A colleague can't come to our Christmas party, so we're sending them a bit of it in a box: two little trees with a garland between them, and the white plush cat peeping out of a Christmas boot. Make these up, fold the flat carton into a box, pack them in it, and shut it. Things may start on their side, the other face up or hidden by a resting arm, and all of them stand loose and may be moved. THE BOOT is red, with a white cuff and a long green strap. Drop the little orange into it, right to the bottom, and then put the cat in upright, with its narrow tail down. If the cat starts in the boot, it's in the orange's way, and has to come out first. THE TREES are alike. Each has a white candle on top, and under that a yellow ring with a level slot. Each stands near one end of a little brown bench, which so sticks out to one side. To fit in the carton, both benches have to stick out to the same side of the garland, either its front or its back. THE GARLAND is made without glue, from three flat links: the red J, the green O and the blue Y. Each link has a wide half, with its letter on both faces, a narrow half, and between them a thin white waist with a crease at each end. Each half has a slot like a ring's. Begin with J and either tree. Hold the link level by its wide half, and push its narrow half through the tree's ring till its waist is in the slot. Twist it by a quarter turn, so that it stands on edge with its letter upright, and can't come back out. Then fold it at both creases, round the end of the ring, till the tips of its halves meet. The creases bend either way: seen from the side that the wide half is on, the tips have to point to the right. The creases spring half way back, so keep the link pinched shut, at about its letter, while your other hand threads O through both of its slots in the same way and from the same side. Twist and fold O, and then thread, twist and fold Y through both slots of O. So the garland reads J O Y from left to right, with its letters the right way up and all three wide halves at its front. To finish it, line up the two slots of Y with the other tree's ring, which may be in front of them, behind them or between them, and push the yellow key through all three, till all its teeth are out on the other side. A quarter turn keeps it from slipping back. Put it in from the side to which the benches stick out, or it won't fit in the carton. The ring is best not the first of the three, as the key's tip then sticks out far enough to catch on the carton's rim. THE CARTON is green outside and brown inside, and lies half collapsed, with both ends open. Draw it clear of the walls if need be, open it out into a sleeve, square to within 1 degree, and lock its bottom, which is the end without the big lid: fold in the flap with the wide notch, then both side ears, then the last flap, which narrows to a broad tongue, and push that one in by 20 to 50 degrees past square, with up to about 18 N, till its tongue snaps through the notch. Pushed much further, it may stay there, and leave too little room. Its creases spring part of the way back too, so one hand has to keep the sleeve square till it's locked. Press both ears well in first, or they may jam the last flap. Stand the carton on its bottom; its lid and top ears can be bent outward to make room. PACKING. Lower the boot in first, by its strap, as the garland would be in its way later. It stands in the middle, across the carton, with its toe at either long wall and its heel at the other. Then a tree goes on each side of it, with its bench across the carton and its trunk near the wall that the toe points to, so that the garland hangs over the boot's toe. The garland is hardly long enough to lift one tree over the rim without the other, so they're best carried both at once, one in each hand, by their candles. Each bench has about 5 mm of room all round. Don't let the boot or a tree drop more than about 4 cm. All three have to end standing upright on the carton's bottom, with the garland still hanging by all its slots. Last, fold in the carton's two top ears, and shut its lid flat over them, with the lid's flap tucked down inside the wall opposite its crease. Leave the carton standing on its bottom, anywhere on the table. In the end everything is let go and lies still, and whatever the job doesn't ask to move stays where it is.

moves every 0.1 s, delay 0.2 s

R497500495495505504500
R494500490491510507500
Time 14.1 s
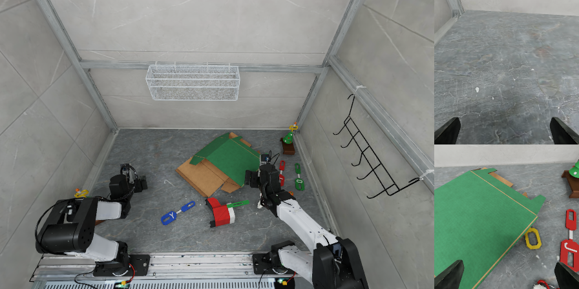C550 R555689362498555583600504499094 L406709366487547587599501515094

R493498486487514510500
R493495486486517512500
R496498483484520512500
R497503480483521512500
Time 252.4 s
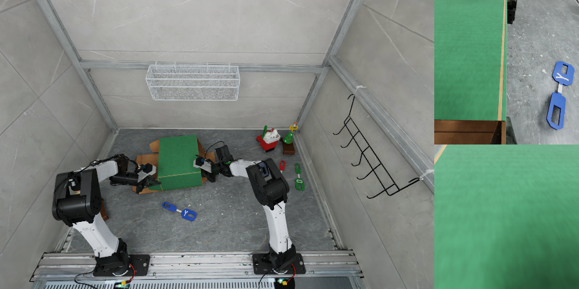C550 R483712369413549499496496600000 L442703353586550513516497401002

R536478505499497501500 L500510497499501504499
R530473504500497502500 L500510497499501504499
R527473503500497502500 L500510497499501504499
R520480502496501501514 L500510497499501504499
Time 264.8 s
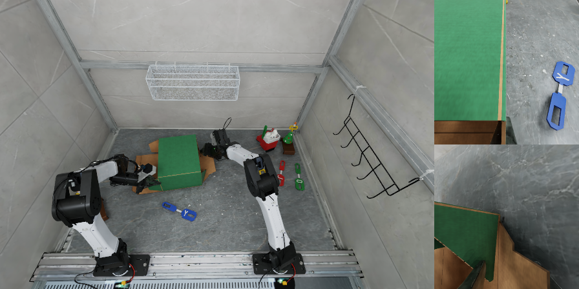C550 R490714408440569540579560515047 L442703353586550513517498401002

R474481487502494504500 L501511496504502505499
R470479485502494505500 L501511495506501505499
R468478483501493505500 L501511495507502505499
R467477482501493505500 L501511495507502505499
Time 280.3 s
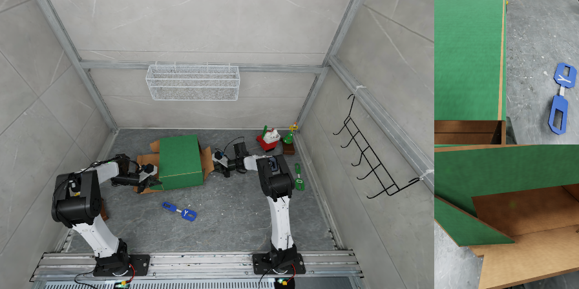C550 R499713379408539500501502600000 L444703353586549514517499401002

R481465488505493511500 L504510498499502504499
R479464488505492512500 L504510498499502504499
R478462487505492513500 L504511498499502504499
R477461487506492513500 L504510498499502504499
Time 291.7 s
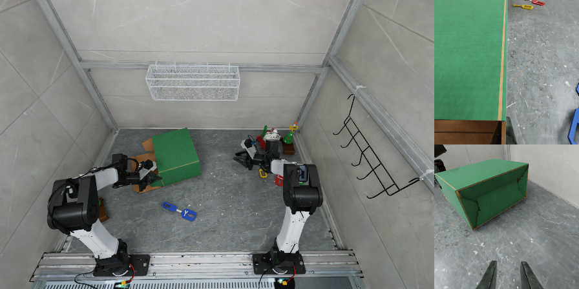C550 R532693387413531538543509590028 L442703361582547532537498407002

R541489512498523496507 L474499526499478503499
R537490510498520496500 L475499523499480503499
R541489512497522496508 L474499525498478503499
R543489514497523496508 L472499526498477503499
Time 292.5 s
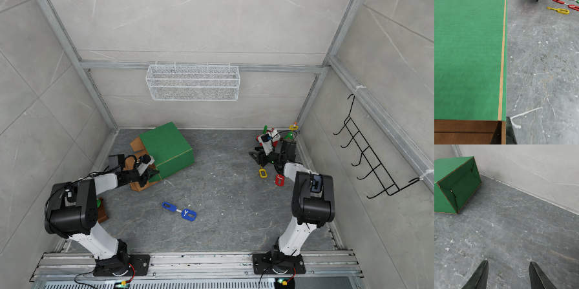C550 R555688393435538566574511566042 L436703370571548552560498420002

R541486518497522496500 L477499517499482502499
R543481522498523496500 L480499513498486502499
R539480521499520496500 L483499509498489502499
R542481523498521496500 L485499507499491502499
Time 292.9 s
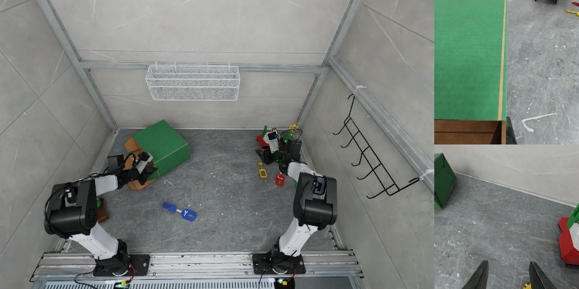C550 R563687396447543573584513553042 L434703373566548558567498426002

R544484523497522496500 L485499507499491502499
R541488522497521496500 L486499506499492501499
R544492524496523497500 L486499506499492501499
R546498524494524497500 L487499505499493501499
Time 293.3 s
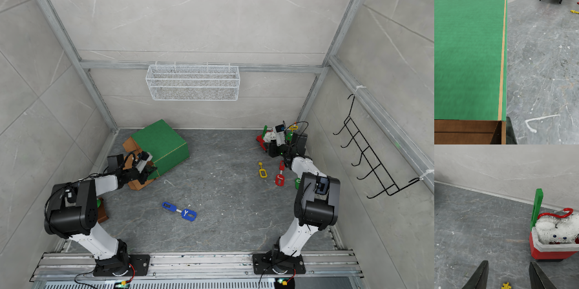C550 R573680403462545581592510538042 L433703374565548559568498427002

R543501522493522498500 L487499505499493501499
R546498523494523497500 L487499504499493501499
R548496523494524497500 L487499504499493501499
R544497521495523497500 L487499504499493501499
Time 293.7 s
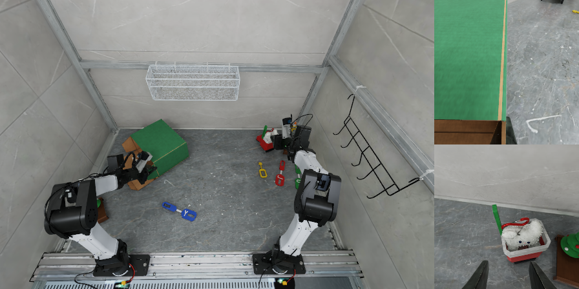C550 R583678409477549584597509521042 L433703374564548559568498427002

R547497521495524497500 L487500504499493501499
R546499519494523497500 L487499504499493501499
R545498519495522497500 L488499504499494501499
R535501512496518498500 L488499504499494501499
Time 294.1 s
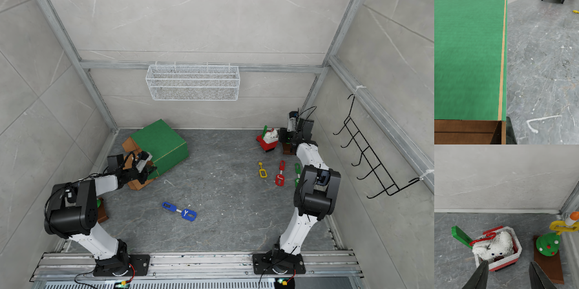C550 R593675417494552585600508503042 L433703374564548560569498427002

R531502508496516498500 L489499503499494501499
R528503507496514498500 L489499503499494501499
R528500510497514498500 L489499503499494501499
R526500508498513498500 L489499503499494501499
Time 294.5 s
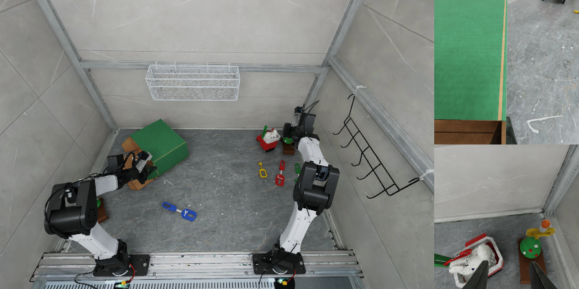C550 R600674421505555583599507490042 L433703374564549560569498428002

R524501506498512498500 L489499503499495501499
R522502505498511498500 L490500502499495501499
R521501506498510497500 L493499502500497501499
R521501506499510497500 L496500501
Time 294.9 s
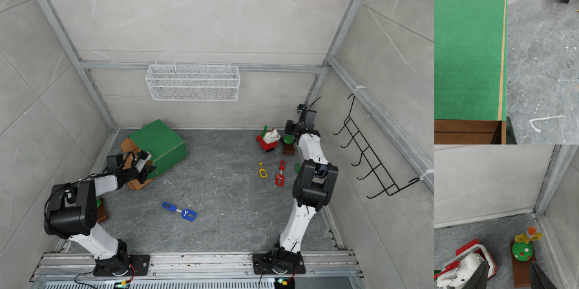C550 R604673423511557582598506483042 L431703375561549562572498430002

R521501506499509498500 L496499501
R518501504499508498500 L496499501
R516501503499507498500 L496499500
R514502502500506498500 L496500500
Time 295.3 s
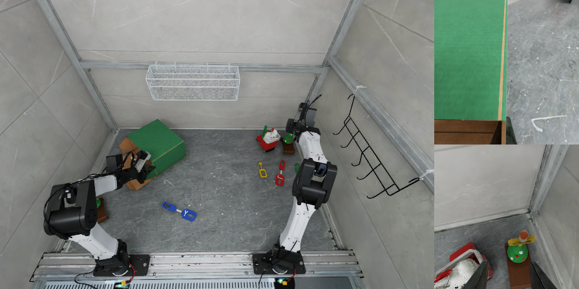C550 R606672424515558580598505479042 L431703375561549562572498430002

R512502502500505498500 L496499501
R512502503500505498500 L496499501
R512502503500505498500 L496499500
R512502503501505498500 L496500500
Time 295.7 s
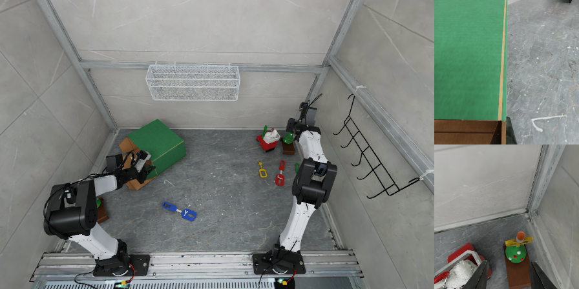C550 R607672424516558580597505478042 L431703375561549562572498430002

R512501503501505498500 L496500500
R512501503501505498500 L496499501
R512501503501505498500 L496499500
R512501503501505498500 L496499500
R512501503501505498500 L496500500
R510500503501504498500 L496500501
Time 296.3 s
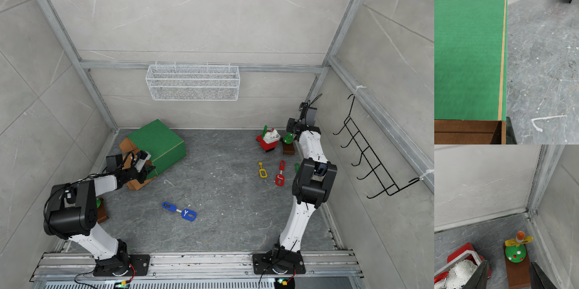C550 R607673424516559579597505477042 L431703375561549562572498430002

R508498502501503498500 L497499500
R504496502 L497499500
R502495502 L497499500
R501495502 L497500501
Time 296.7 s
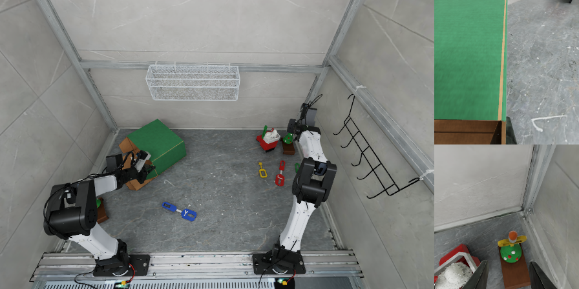C550 R609674424520559578596503473042 L431703375561549562572498430002

R501495503 L497500500
R501495503 L497500500
R501495502 L497500500
R500497502 L497499501
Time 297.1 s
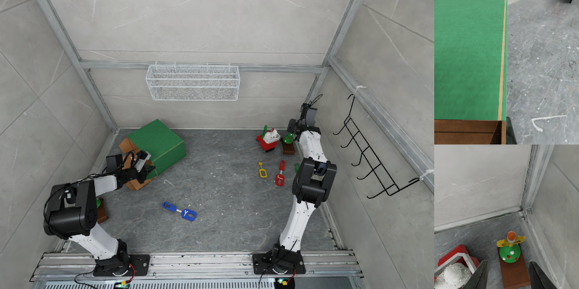C550 R610674424520559578596503473042 L431703375561549562572498431002

R500498502 L497500501
R500497502 L497499501
R500497502 L497499500
R500498502 L497500500
R500498502 L498500500
R500498502
R500498502
R500497502 L499500500500500500514
R500498502 L500501500500500500514
R500498502 L501500500500500500526
R500498501 L508492503505504500516
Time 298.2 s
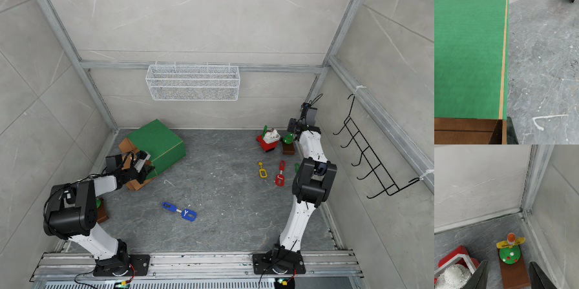C550 R610673425520559578596503473042 L428706374557554562576495435018

L500480497507505499508
R500498501 L492470489508506499500
L491467488509507499500
L491461485512508499500
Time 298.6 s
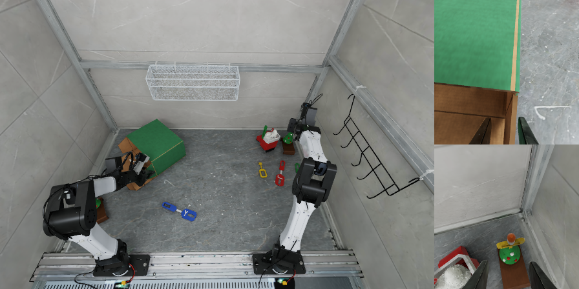C550 R610673425520558579596503473042 L423706371553557562579493439030

L493462481511509499500
L495465481510510498500
L494465478510506499500
L493467475510502499500
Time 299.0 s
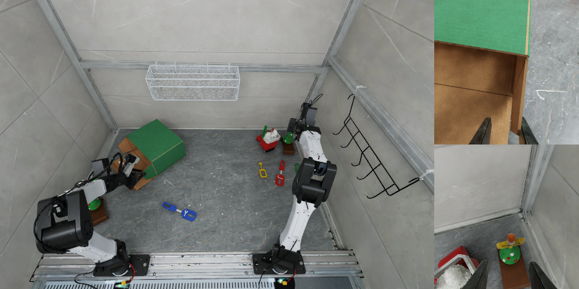C550 R610673425520558579596503473042 L416701365550558564581494442030

L493467476510500499500
L491467475510497500506
L490468475509496500506
L489471473508494500500
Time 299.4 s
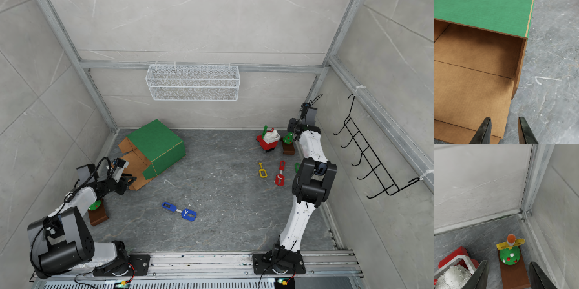C550 R610673425520558579596503473042 L409695354542558570588494452034

L486471473507493501500
L485472473507493501500
L485474474506493502500
L486475473506493502506
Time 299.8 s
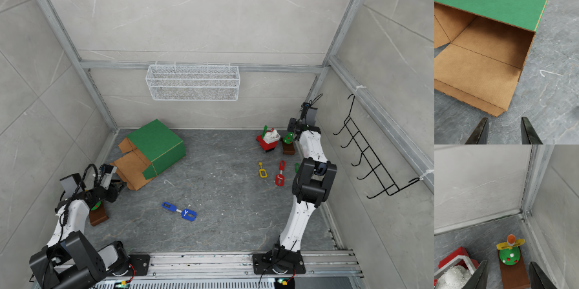C550 R610673425520558579596503473042 L402690345530558576594495466035

L487475473505493503506
L486474474506494503500
L486472477506495504500
L485468480507496505500
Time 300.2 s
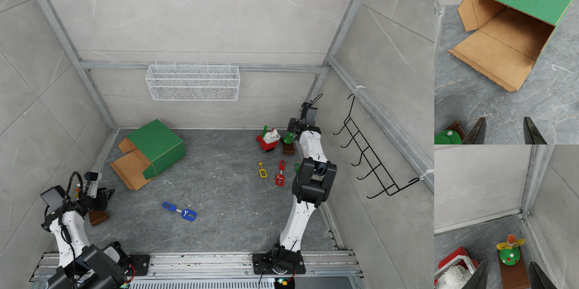C550 R610673425520558579596503473042 L394688333515560578599494486041

L485464482508496506500
L485463483509496507500
L482463486509495508505
L480463491509496508505
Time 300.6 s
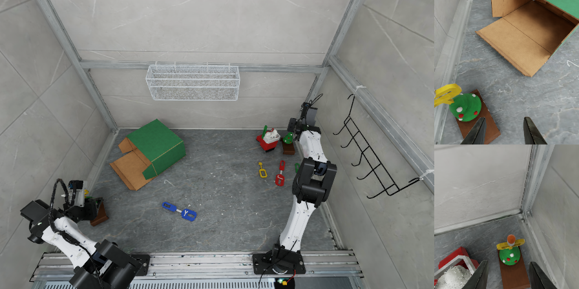C550 R610673425520558579596503473042 L385685323501564577600493505041

L480463496509497509500
L481465506509499509500
L483468513509501509500
L483471517508502509500
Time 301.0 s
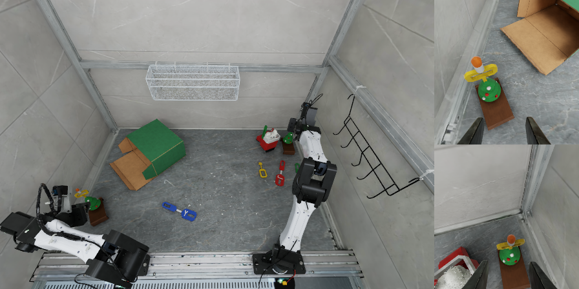C550 R610673425520558579596503473042 L379680317489564576598495519045

L482471518508501510500
L482471518508502511500
L484471517508502511500
L484470517508503511500
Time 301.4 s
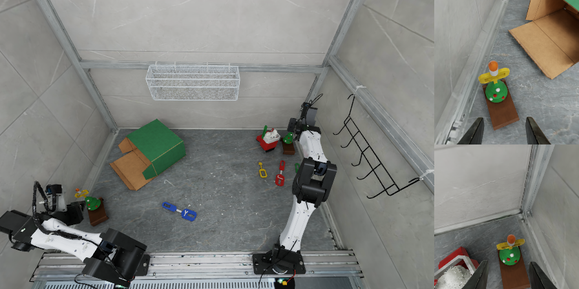C550 R610673425520558579596503473042 L375680318486565575597493524045

L485469518508503511500
L485470518508504511500
L488471517509505511500
L490472516509506511500
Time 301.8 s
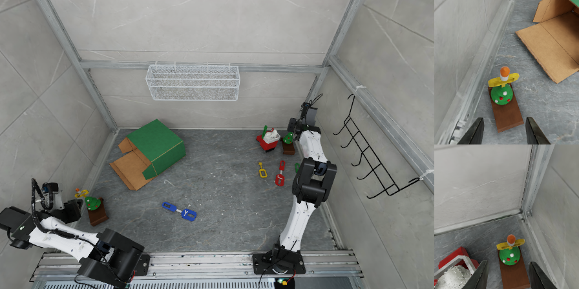C550 R610673425520558579596503473042 L372679318483566574596493528045

L493472515509507511500
L494473515508507511500
L495473515508507511500
L495473515508507511500
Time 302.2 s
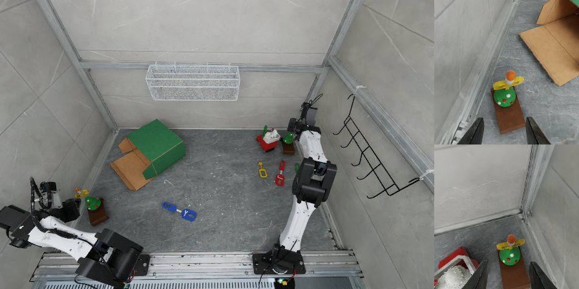C550 R610673425520558579596503473042 L371679319482565574595493529045

L495472515508508511500
L495472515509508511500
L496472515509508511500
L496473515509508511500
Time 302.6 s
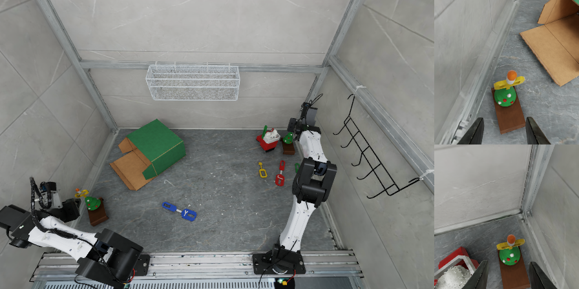C550 R610673425520558579596503473042 L371678319481565573595494530045

L496473515509508511500
L496473515509508511500
L496473515508508511500
L496473515508508511500
L497475513508508510500
L498479512508507508500
L499480512507507508500
L499480512507507508500
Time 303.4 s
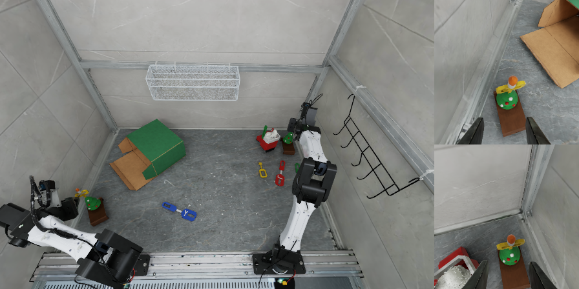C550 R610673425520558579596503473042 L370677319480564574596496529045

L499480512507507508500
L499480511507507508500
L499480511507507508500
L499480511507507508500
L499480511507507508500
L499480512507507508500
L500482511507507507500
L501487508505505505500
L501491506504504503500
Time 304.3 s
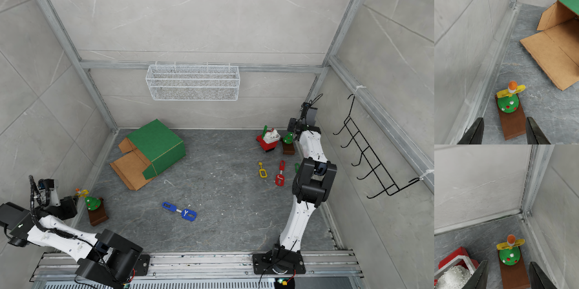C550 R610673425520558579596503473042 L370674321480561576596499527045

L501492505503504503500
L501492505503503503500
R501506509 L501499513503504503500
R503511515 L500504520503504503500
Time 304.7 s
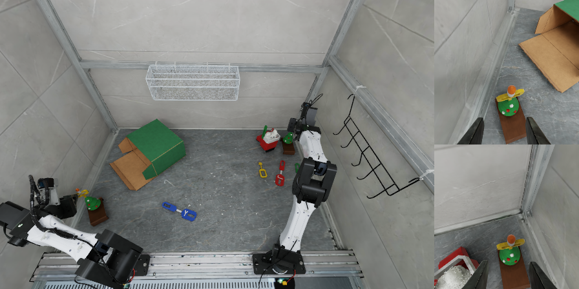C550 R610673425520558579596503473042 L370674321480560577597499526045

R503515517 L500507520502503502500
R503519514 L497512517
R503516512 L494512514
R503510511 L494512513
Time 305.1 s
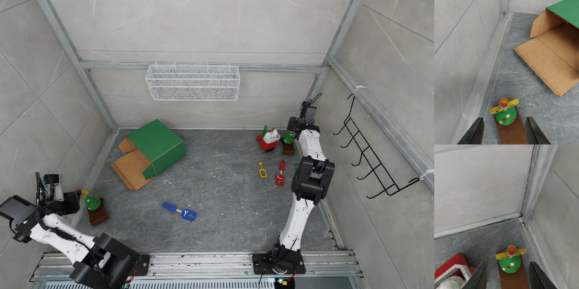C550 R611676429520558579596503473042 L371674327482558579598501521045

R503508510 L495511510
R501507506 L496508507
R501508505500501500490 L496508507501499500487
R501509505499501500490 L496508507501499500487
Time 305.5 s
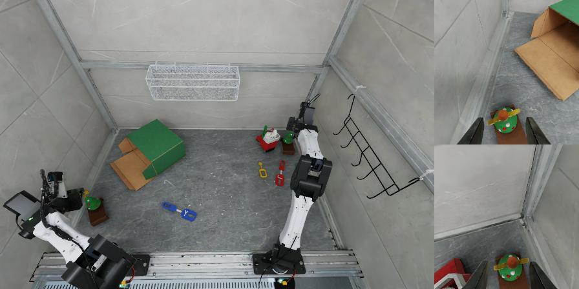C550 R612678433521557579596503473042 L370677330482558579598501521045

R502509507499501500494 L497510508501500499492
R502510509 L497510509
R500510505 L498508507
R499510501 L498506505
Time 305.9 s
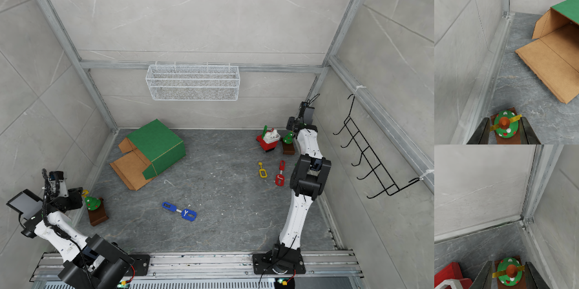C550 R613678435521556580596502473032 L369678332482558580598501521033

R499508499 L499505502
R498507499 L499504502
R498507499 L500505501
R499507499 L500505501
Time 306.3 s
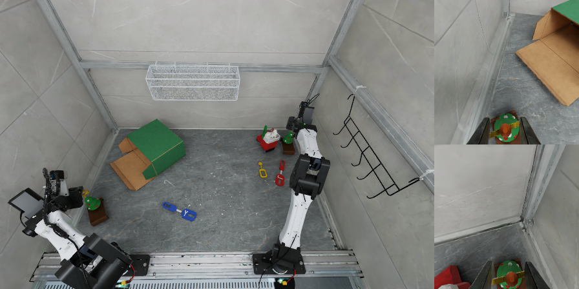C550 R613679435521556580596502473032 L369678333482557580598501521033

R498508499 L500505501
R498507499 L500505501
R498507499 L500505501
R498507499 L500505501
R498507499 L500505501
R498507499 L501504501
R498507499 L501502501
R498507499
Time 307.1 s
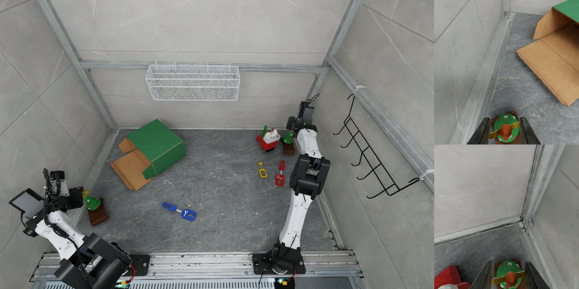C550 R613679435522556580596502472032 L369679333482558580598501522033

R498507499
R499505499
R500504499
R500502499
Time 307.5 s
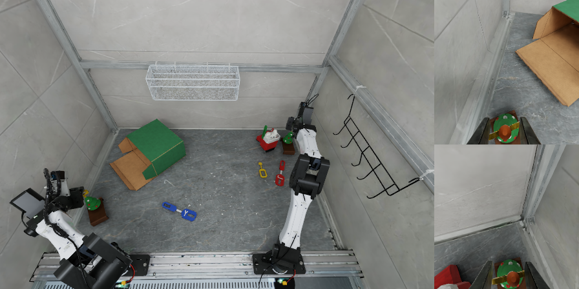C550 R612680435521557579596502472032 L369680333482558580598501522033

hold
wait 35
R500501500500500501483 L500500500500500500484
R500501500500500501483 L500500500499500500484
R500501500500500501491 L500500500500500500491
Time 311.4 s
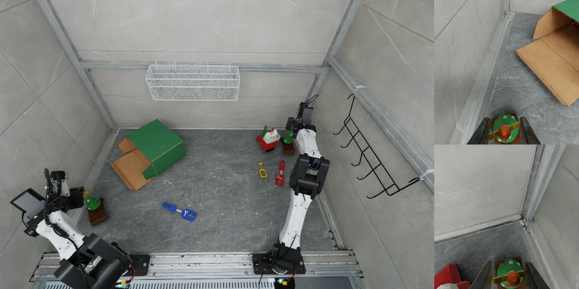C550 R613680435522558579596502472025 L369680333482558580598501522026

hold
hold
hold
R499500500500499501484 L499500500500499500483
R499501500500499501484 L499500500500499500483
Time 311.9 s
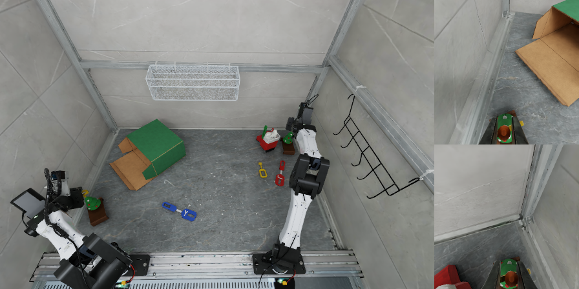C550 R613680435522558579596502471016 L369680333482558580598501522017

R498500500500499500489 L499500500500500500491
R498500500500499500489 L499500500500500500490
R498501500500499500489 L500500500500500500490
R498501500
R498501500
R498501500
R497501500
R497501500
R497500500
R497501500
R497501500
R498487501502499500490 L499490501500500501490
R499473502504499499490 L499480502501500502490
R499460503506499499490 L499471503502501503490
R500446504508499498490 L498462504504501504490
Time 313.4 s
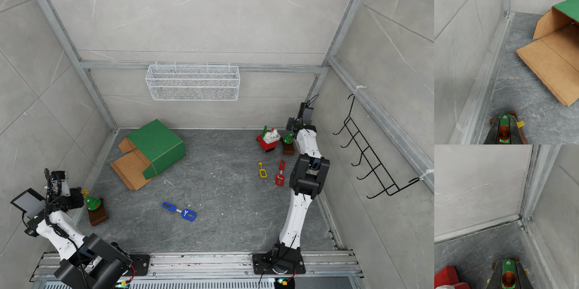C550 R613680435523557579596502471011 L369680333482558579598501522011

R501432505510498498490 L505458506506502506490
R502419507513498497490 L512458508507503507490
R502425508514498496490 L512466507506503505490
R501428506513498496490 L512467506506502504490
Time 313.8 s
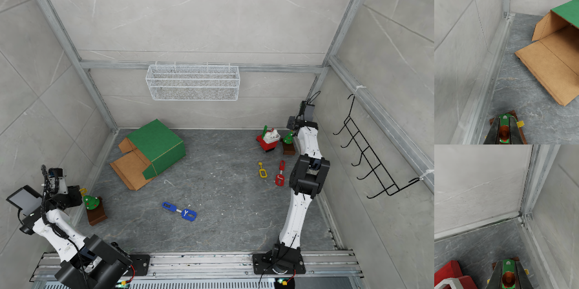C550 R613675434521560577596503471011 L371674333482558579598502521011

R501431503514497496490 L519470506505502504490
R502427501516497495490 L530471507505502504490
R501425500517496494490 L534471507506502504490
R502416499521497493490 L534475505506501502490
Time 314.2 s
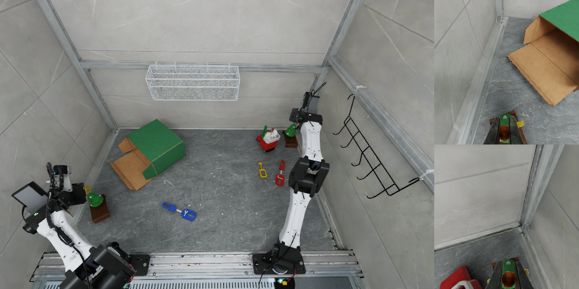C550 R612664435521557580596504473011 L378671335485557580598502517011

R503419500521497493490 L518483503504499501490
R504415499523497492490 L520488503503498500490
R504417498522498492490 L510490503503497500490
R503417498522498492490 L505489503504497501490
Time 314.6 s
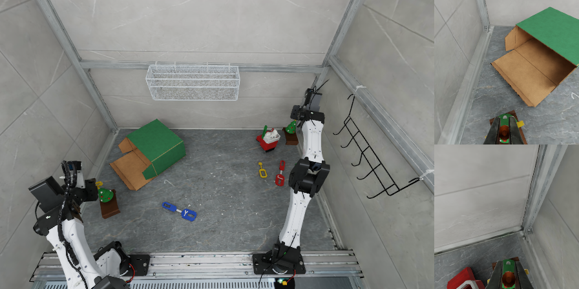C550 R612660435519555582597505474011 L389667336487555582599503514011

R503418499522498491490 L497487503505497502490
R502417499522498491490 L493487503504497503490
R502418499522499492490 L495486504505498503490
R502417499522499492490 L495485504505499503490
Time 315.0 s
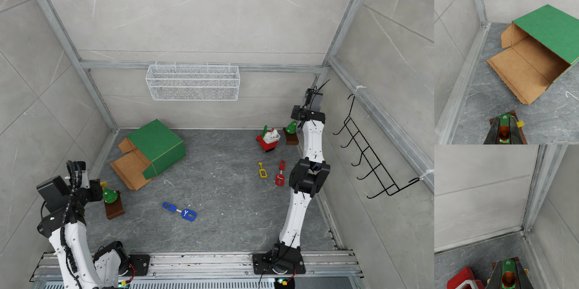C550 R612660435519555582597504475011 L392668335487556582599502514011

R503417499522499492490 L496485504505499503490
R503418499522499492490 L496485505505499503490
R503420498522499492490 L496485505505500503490
R502423498521499492490 L496485505505500503490
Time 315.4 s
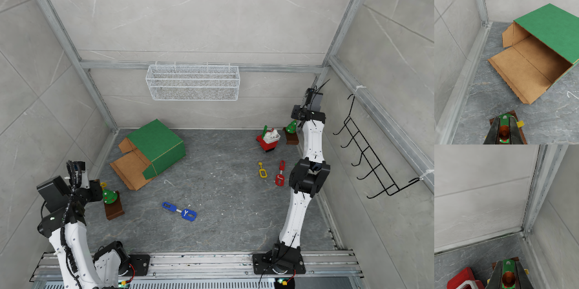C550 R612659435519554582597504475011 L392668335487557581599502515011

R502423498521499492490 L496485504505500503490
R502422497521499492490 L497485505505500503490
R502421497521499492490 L497485505505500503490
R500500500500500500490 L500500500500500500490
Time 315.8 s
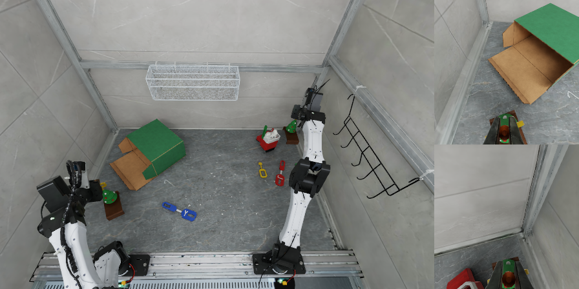C550 R612659435519553582597504475011 L392668335487557581599502515011

R500500500
R500497500
R502487502504500498490 L499493502
R503473505508500497490 L497489504504500503490
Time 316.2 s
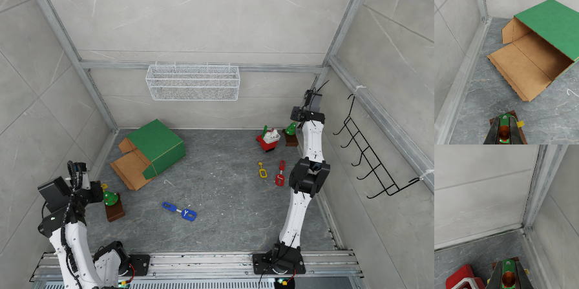C550 R612665434518560578597505475011 L392671334488560579599500515011

R504465506511500496490 L497488504504500503490
R505462507512500496490 L497488504504500503490
R505461507512500496490 L497488504504500503490
R504461507512500496490 L497488504504500503490
